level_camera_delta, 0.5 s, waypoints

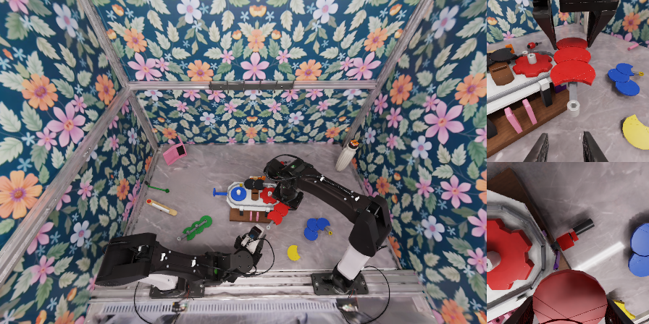R 178 737 393, 12 98 13, 83 -3 -56, 59. L 63 749 262, 58 29 76, 79 3 -62, 31. Camera 883, 0 77 64, 100 0 0

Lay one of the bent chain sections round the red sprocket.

R496489502502501503493 L505492501501502495501
